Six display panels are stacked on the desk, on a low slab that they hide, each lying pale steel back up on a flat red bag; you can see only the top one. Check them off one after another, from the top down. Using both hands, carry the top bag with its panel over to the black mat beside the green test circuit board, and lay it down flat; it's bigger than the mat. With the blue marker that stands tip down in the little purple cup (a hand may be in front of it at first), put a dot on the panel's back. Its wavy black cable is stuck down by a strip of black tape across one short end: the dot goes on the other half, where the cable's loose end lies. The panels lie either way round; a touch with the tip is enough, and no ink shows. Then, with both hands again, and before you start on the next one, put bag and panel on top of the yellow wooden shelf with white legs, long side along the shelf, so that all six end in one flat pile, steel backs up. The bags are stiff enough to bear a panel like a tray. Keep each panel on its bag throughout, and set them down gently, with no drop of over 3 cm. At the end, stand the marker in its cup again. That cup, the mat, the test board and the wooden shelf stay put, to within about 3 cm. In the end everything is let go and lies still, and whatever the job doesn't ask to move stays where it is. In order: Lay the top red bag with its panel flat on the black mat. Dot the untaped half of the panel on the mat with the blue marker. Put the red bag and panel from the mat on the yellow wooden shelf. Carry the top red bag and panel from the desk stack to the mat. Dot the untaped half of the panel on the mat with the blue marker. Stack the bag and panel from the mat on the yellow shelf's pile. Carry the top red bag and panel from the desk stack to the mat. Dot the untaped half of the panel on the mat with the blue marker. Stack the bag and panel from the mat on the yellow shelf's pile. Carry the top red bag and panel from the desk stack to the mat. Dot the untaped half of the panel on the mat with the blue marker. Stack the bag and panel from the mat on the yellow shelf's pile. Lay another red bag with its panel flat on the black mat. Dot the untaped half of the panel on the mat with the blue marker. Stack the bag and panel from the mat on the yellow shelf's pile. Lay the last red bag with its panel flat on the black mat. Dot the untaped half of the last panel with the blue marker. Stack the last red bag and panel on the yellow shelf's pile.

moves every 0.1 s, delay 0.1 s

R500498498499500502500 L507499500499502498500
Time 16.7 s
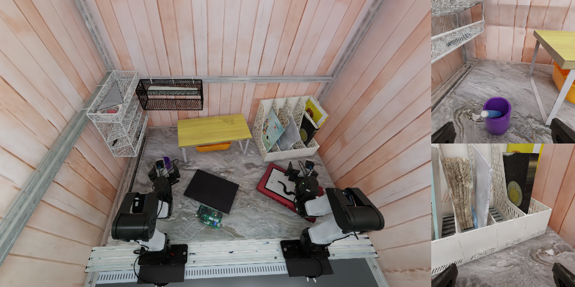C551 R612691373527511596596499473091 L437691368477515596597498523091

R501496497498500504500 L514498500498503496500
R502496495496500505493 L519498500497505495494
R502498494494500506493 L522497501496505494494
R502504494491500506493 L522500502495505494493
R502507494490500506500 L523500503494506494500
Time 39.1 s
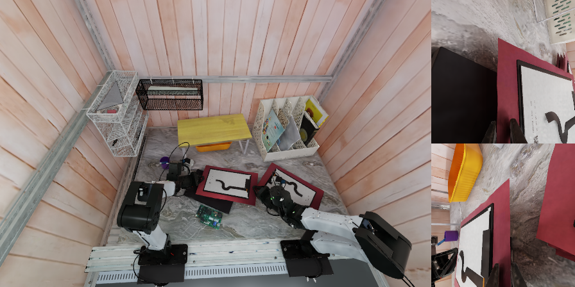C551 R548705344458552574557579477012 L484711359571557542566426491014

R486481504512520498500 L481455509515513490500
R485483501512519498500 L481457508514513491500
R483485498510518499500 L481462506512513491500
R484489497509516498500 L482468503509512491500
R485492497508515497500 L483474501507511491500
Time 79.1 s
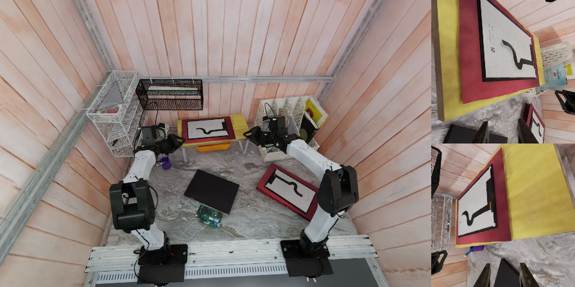C551 R541669397439556556567575498030 L463670387563547562560420499030

R521511473492505495500 L511503468496502501500
R524512473491505494500 L514505472496502501500
R527514472491505493500 L518507474496502502500
R533517465489505492500 L524510470495503502500
R529514473491505494500 L517506478496501502500
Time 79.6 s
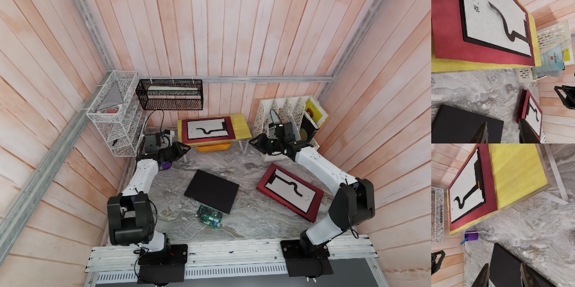C551 R547670384442563552570571492030 L472672375568548555559420496030

R532513476491505493506 L518505486497500502500
R537518477490506493506 L523509490496500502500
R543522471488506491500 L530513490496500502500
R536518477490505493500 L522510492497499502500
R535517479490504493500 L520508498498498503500
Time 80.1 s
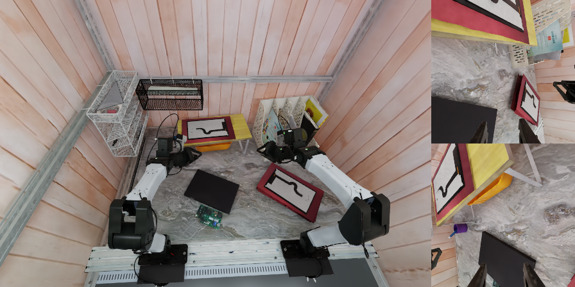C551 R558672374448569550574566485035 L486675369574548547558419491030

R537519479489504492500 L524507502499499503500
R543523474487505492500 L531510504499500503500
R535520477489504493500 L525511505498499502500
R534519476489504494508 L523514507497498502500
R535519475489504493508 L526512509498499502500
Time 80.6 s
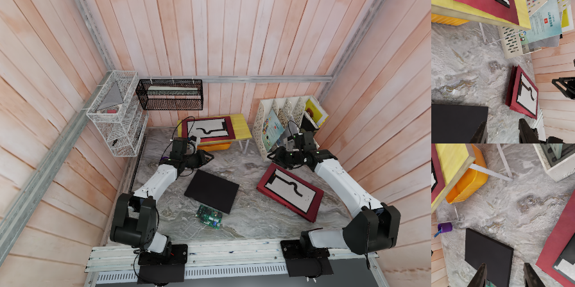C551 R569675368455576547578559479039 L499676368577548542558419486030

R541521472487505493500 L532512509499500503500
R533518476489504494500 L526508509
R533518474488503494500 L525504511501499502500
R535519472488503493500 L528504512501499502500
R541520469486504493500 L534507513501501502500
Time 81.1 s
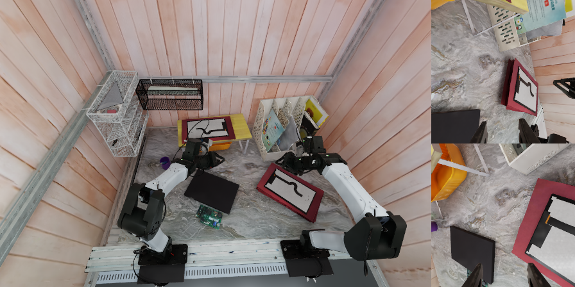C551 R581679361462582543580552472043 L513680369580548535557420481030

R533517473488503494500 L527507510
R532517472487503494507 L526507510500499502500
R534519469487503494507 L529506510500499502500
R540520465485504493500 L536508512500500502500
R532517470487503494500 L528508510
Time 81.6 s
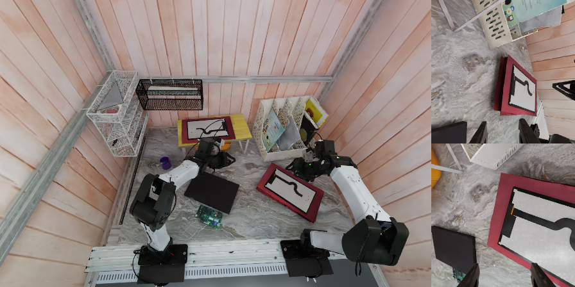C551 R594683353469588537582544464049 L528683369583548528554420475030

R530516469487503494500 L527509510499500502500
R532517466486503494500 L529508510499500502500
R539518462485504494500 L536509512500501502500
R530516468486503495500 L528509508
R528516466485503496507 L528511507499500503500
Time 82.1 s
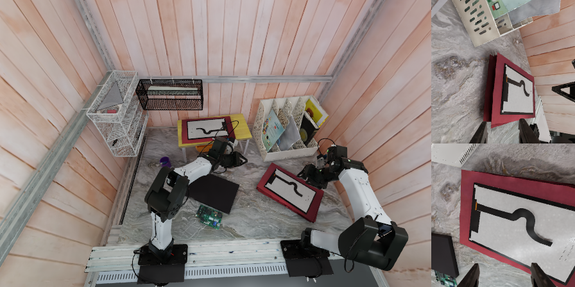C551 R607686346478592531583535457049 L543686369586547520551420469030

R528516464484504497507 L530512509499500503500
R534518460483506497500 L537513510499501503500
R524516467485504498500 L525513507498500503500
R520522468485504500500 L522522505497500504500
R519529468484505501500 L521528506497500505500
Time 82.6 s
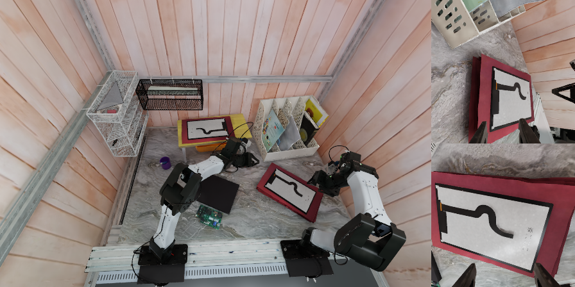C551 R617689339485596525584526452055 L556688370588546514548420464030

R519530469485506502500 L521529508497499504500
R517532473486505501500 L518534505497500504500
R514531479489504500500 L514533503498500504500
R512529482490504500500 L511527506
R511527484491504500500 L509523508
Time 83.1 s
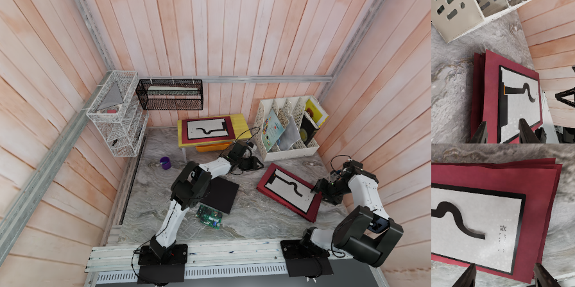C551 R622700332486598516581520445055 L563700370587549509549420465030

R510523487492504501500 L508519508501498502500
R508521488493504501500 L507517508
R507519488493504502500 L506515507501498502500
R505516488493504502500 L504514507
R504515488493504502500 L503512507
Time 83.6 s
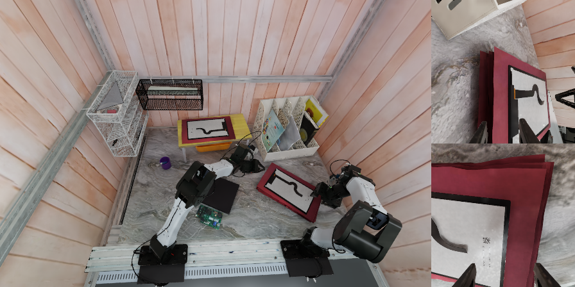C551 R625706331488598515581518444055 L566706371587548508548420465030

R502515489494503502500 L502511507
R502515489494503502500 L502511506
R501515489494503503500 L501511506
R501512489493503503500 L501510506501498502500
R501510488493503503500 L500509506501498502500
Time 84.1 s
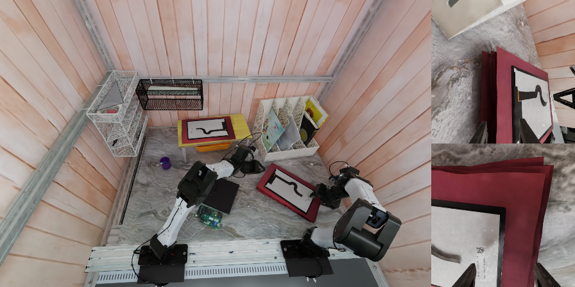C551 R626709331489598516581518444055 L566707371587548508548420464030

R500507488493503503500 L499508506500497502500
R500507487493503503500 L499507506500497502500
R499507486493503503500 L499508505500497502500
R499507486493503503500 L499509505499497503500
R498506487493503503500 L499508505499497503500
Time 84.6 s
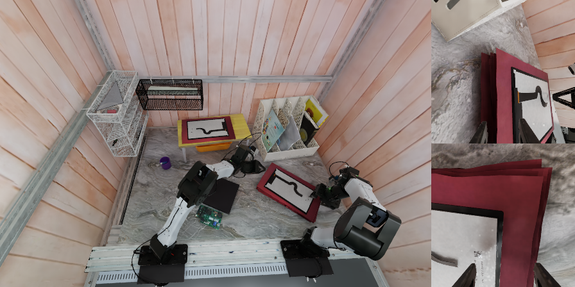C551 R626710331489598515580517443055 L567708371588547509547420463030

R498504491495502503500 L499506505500497503500
R498502494497501502500 L498503503
R499500497 L498502502
hold
hold
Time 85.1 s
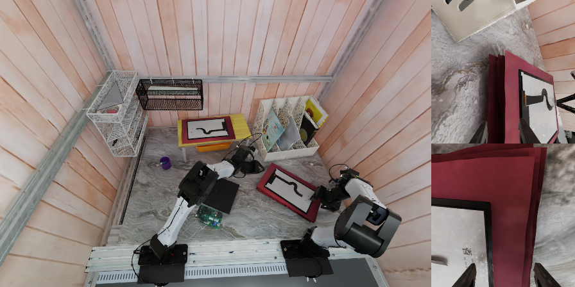C551 R626711328487599510579516441055 L566710373586550511550421465030

hold
hold
hold
L501498499
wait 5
R498500502 L500502499
R496500503 L501506497499499500500
R495501504 L502508495
R494501505500501500500 L502511493
R491501507 L500512494
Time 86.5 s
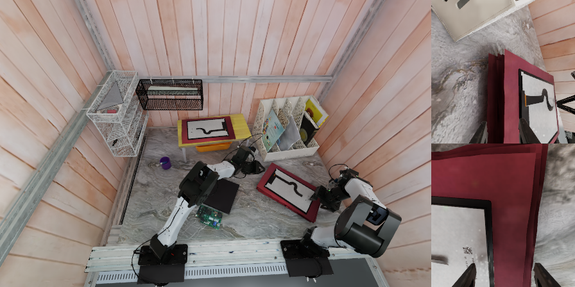C551 R625711329487599510579516441055 L568709372586549511550421464030

R489501509 L498512496499499500500
R492501508 L496511498
R493501507 L496510499
R492500508 L496510498
R489500510 L496509499
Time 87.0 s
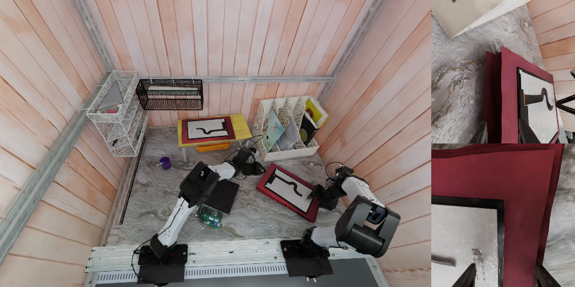C551 R623711330488599508579515440056 L568710371587549511549421464030

R489500511 L497509499
R489500511502499501500 L498506500
R489500511502498501500 L499504500
R492500510503499501500 L498504500
R494500509503499501500 L499503500
